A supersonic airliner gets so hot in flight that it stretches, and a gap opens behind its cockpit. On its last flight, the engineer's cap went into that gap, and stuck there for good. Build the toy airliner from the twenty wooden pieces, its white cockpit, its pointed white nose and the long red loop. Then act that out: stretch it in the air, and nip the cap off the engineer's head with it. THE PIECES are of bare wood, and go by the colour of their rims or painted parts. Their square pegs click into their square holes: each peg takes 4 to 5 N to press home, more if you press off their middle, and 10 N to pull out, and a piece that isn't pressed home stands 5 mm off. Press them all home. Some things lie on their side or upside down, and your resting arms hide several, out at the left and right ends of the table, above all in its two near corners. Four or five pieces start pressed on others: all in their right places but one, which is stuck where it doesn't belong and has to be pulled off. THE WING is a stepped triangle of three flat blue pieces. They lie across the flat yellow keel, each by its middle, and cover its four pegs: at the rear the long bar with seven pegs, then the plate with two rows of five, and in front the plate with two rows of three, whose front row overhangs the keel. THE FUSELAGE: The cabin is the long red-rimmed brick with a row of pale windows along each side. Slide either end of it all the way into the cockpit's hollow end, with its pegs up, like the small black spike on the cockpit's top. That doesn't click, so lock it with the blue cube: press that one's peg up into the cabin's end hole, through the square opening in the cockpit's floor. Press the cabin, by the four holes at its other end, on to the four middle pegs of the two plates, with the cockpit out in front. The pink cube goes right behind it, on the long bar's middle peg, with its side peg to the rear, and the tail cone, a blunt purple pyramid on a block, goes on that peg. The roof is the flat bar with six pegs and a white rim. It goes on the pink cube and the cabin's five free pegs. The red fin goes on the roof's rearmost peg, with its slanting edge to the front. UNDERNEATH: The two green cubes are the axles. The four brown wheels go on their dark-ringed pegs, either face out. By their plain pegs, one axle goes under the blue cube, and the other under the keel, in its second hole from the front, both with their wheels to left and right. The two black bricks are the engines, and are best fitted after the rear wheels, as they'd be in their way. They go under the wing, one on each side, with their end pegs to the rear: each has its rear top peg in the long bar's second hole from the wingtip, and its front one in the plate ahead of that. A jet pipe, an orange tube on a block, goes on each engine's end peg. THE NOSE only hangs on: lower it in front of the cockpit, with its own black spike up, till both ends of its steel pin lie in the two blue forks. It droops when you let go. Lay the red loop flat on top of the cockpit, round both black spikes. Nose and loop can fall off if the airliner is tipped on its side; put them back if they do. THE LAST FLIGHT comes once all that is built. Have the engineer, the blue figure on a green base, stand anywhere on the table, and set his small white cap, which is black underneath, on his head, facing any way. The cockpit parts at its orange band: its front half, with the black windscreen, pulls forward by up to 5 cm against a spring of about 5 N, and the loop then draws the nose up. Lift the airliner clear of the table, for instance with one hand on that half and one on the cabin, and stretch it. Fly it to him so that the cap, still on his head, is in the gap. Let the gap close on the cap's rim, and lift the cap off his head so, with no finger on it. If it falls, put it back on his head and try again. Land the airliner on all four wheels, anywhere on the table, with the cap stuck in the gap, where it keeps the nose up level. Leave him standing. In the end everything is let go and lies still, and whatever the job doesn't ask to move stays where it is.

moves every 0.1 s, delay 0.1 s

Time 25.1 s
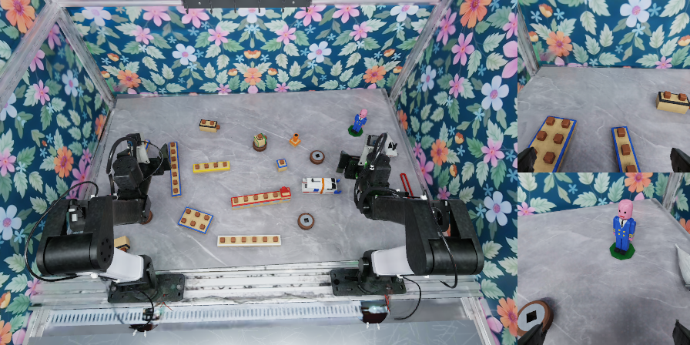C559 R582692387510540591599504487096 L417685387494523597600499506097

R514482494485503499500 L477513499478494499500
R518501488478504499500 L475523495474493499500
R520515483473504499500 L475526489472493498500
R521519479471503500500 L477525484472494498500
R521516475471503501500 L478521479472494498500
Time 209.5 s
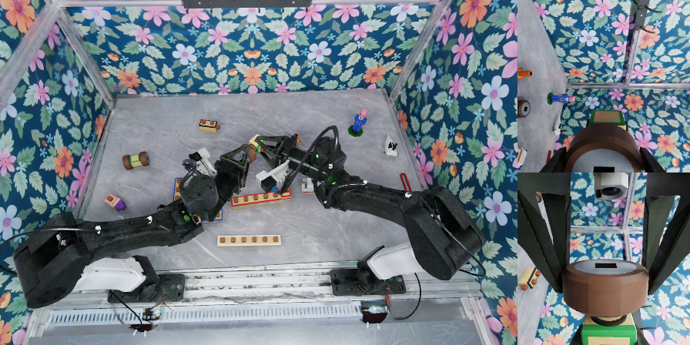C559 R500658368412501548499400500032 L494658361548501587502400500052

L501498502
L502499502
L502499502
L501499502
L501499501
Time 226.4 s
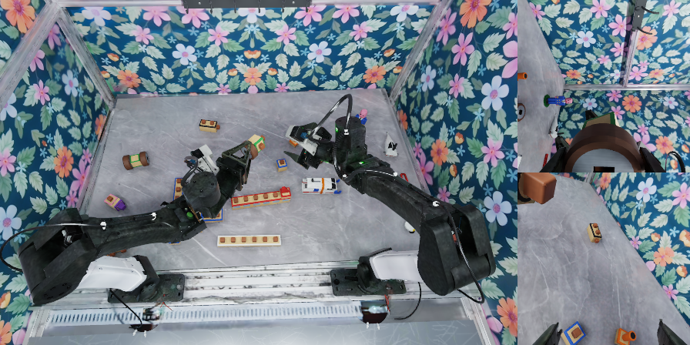C559 R525670380431541560544457579073 L495657363548500588501400499052

R514522505472515507500
R514522503473515507500
R515522502473516507500
R515522502473516507500
R515521501473517507500
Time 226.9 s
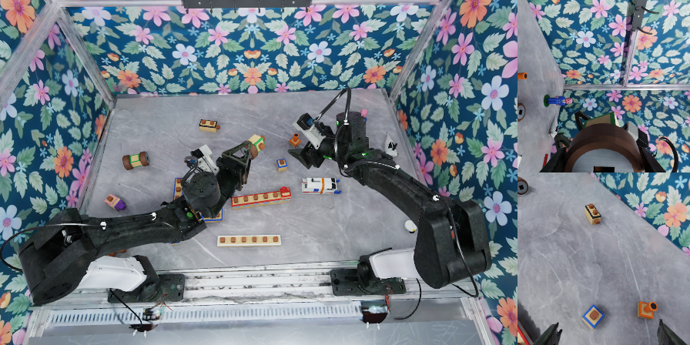C559 R529674382438552558560484579073 L495657363548500588501400499052

R515521501474517507500
R515520500474517507500
R515520500474517507500
R514519501475518507500
R514519502475518507500
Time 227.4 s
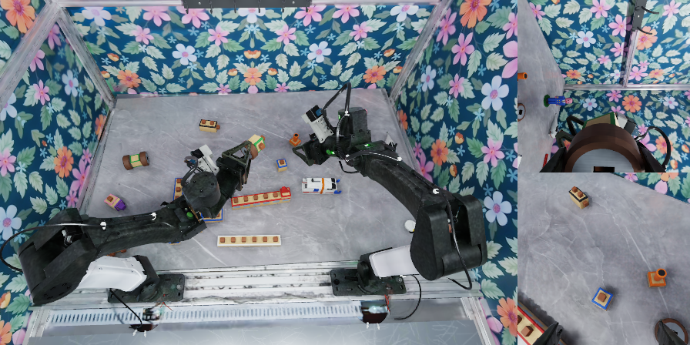C559 R534677383444562554574510566073 L495657363548500588501400499052

R512519504475518507500
R512519507475519506500
R511519509475519506500
R511520509476519505500
R512520508476520505500
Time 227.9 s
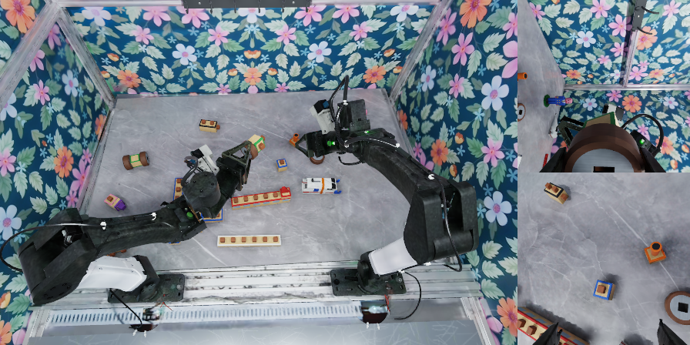C559 R538680387449571548585531544073 L495657363548500588501400499052

R513521507476520505500
R513521507476521505500
R513521507476521504500
R513522505476521504500
R513522504476521504500
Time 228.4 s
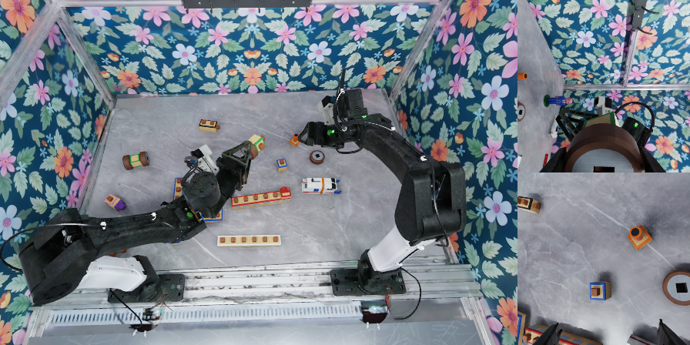C559 R541684392455579541589543514074 L495657363548500588501400499052

R514522503477521503500
R514522503477521503500
R514523502477522502500
R514523501477522502500
R514524500476522502500
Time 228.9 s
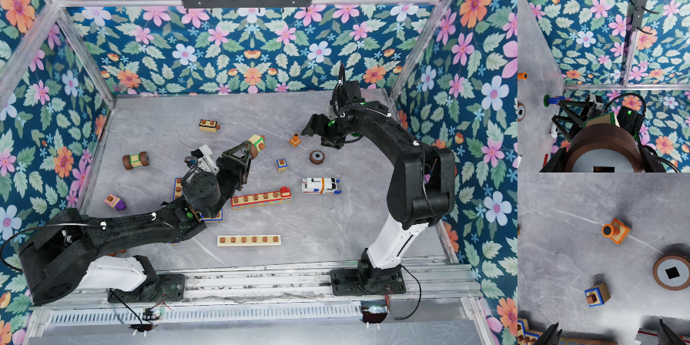C559 R545688396460586533586547482074 L495657363548500588501400499052

R515524499476522501500
R515525499477523501500
R515525497477523500500
R515525496477523500500
R516525496477523500500
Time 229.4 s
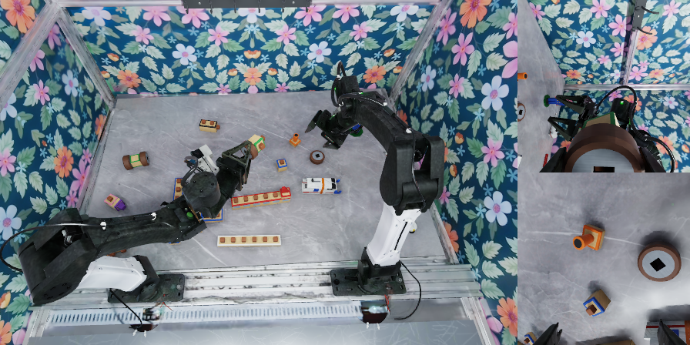C559 R549692399465591524576542450074 L495657363548500588501400499052

R517525495477523499500
R517525493476523499500
R516526492476523498500
R516526490476523498500
R516526489476523497500
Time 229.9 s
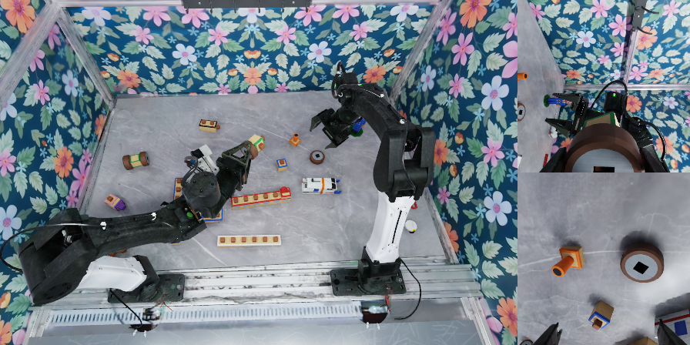C559 R553697402469594514558530425074 L495657363548500588501400499052

R517526488476523497500
R517526487477523496500
R516527485477522496500
R511527484480517496500
R506526484483512497500
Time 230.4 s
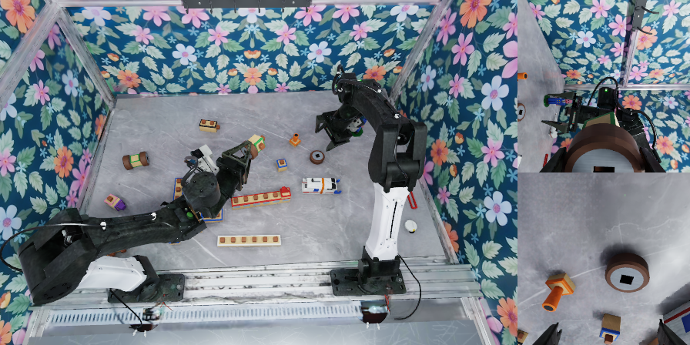C559 R557702403473596504536514408074 L495657363548500588501400499052

R503523484486508498500
R502522485488506498500
R501522486490504498500
R502522487490503498500
R502524487490502498500
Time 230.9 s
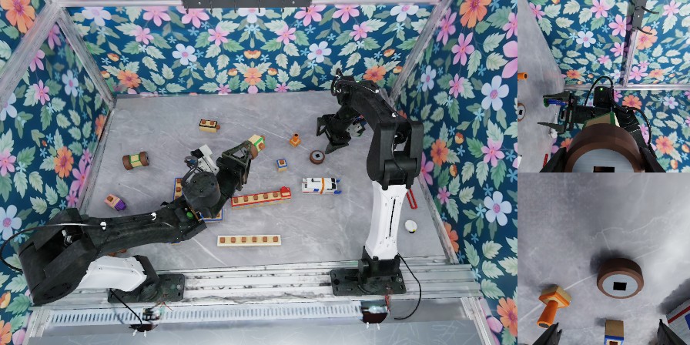C559 R558705402473596500528508404074 L495657363548500588501400499052

R502525486491501498500
R502523486491500498500
R502522486491500498500
R502519487492500498500
R502519487492500498500
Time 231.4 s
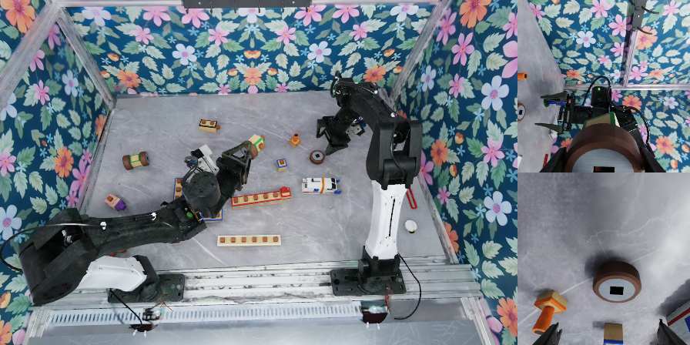C559 R558706402473596499527506404074 L495657363548500588501400499052

R502519487492500498500
R502519487492500498500
R502519486491500498500
R502517488492500498500
R502514489493500499500
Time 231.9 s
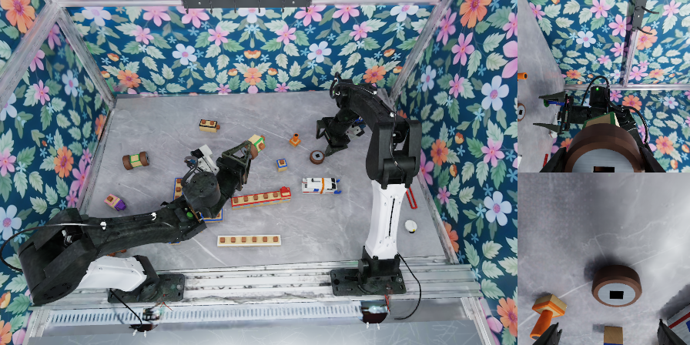C559 R558708401474596498526505404074 L495657363548500588501400499052

R502512490494500499500
R502511490494500499500
R502511490494500499500
R502511490494500499500
R502511490494500499500
R502511490494500499500
R502511490494500499500
R501508491495500499500
R501504494
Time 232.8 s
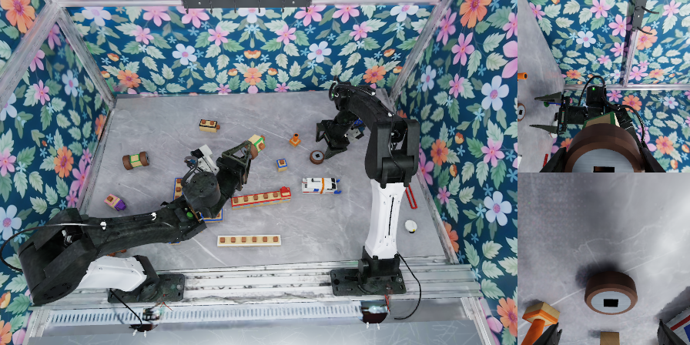C559 R558710400474596495526502404074 L495657363548500588501400499052

R501501496
R501500497
R501500497
R501500497
R501500497
R501500497
R501500497
R501500497
R501500498
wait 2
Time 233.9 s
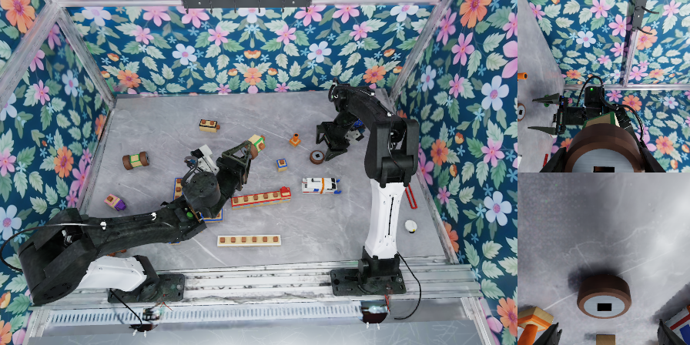C559 R558711399474596493526500404074 L495657363548500588501400499052

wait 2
R494507502500497501500
R489514503500495501500
R487517504501494502500
R487517503501495502500
R489514503502497502500
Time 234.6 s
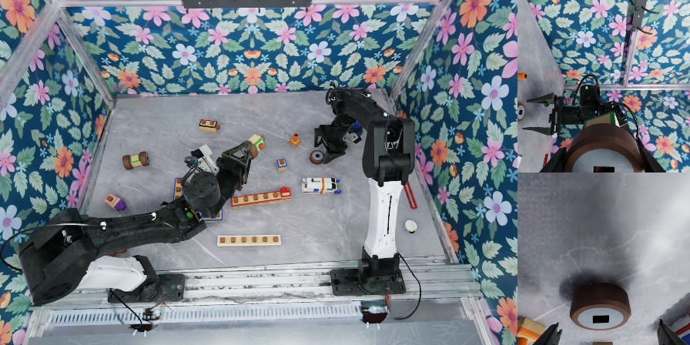C559 R557715398475596490528497404074 L495657363548500588501400499052

R491512502
R492510502501499502500
R494506504502499501500
R497503506504499500500
R496504505504499501500
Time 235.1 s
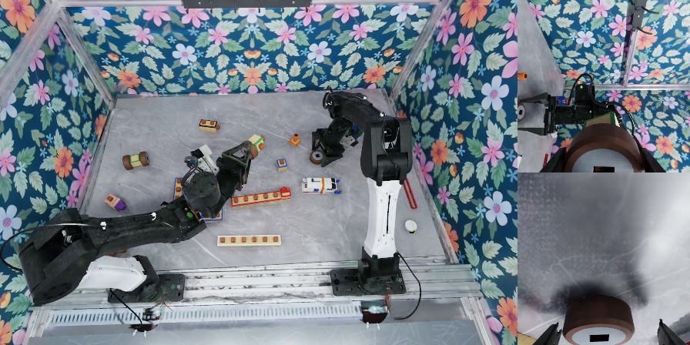C559 R556719397475596489529496404074 L495657363548500588501400499052

R496505504503499501500
R495503506503499501500
R495502506504499501500
R495503505503499501500
R495503504503499500500
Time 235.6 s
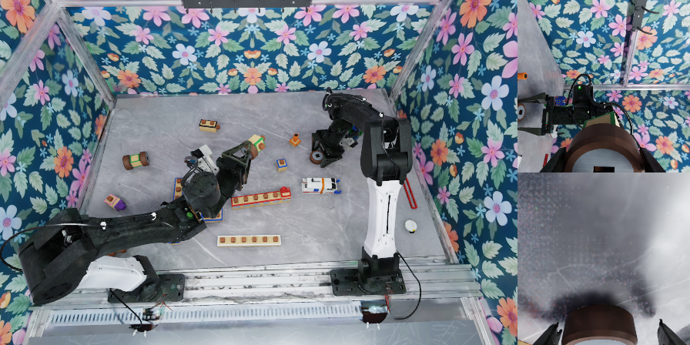C559 R556720397475596490529497404074 L495657363548500588501400499052

R495501505503499500500
R495501505
R495500504
R496500504
R496500504
R496500504
R496500504
R496500504
R496500504
R496500504
R496500503
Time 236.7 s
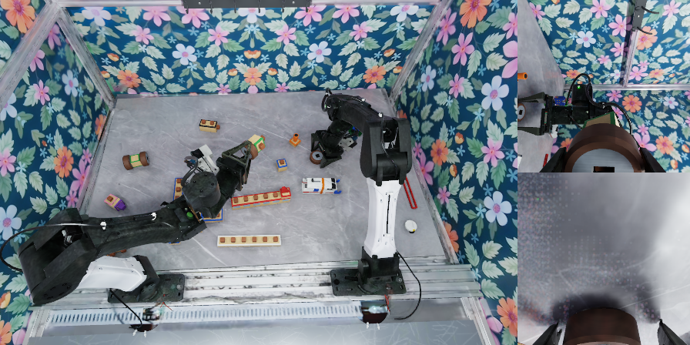C559 R556721398475596491529498404074 L495657363548500588501400499052

R497500502
hold
hold
hold
R500500500500500501460
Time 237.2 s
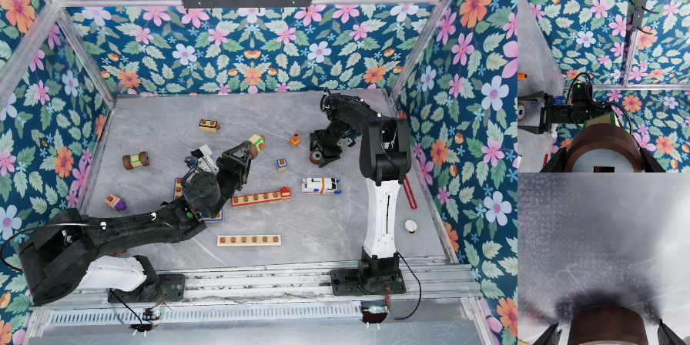C559 R555721399475596492530500405074 L495657363548500588501400499052

R500499500500500501460
R500499500500500500460
R500499500500500500460
R500499500500500501460
R500499500500500501460
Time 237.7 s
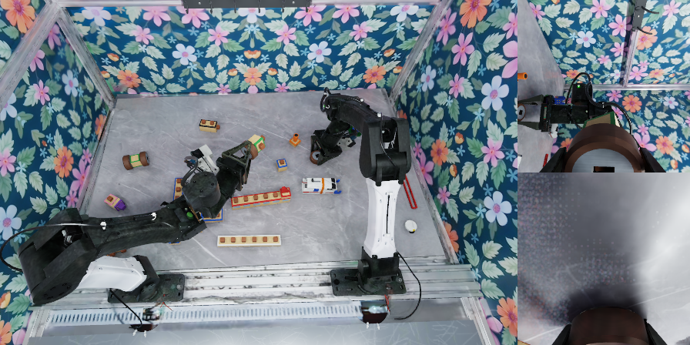C559 R555721399475596492530500405051 L495657363548500588501400499052

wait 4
R500487504502500501490 L501499502500502500490
R500475507505500501490 L501497504500505500490
R500466507505500501490 L504497508500510499490
R500457507505500501490 L507497511500515498490
R497446507507500503490 L507497510500521498490
R493440504508500506490 L509496506500526498490
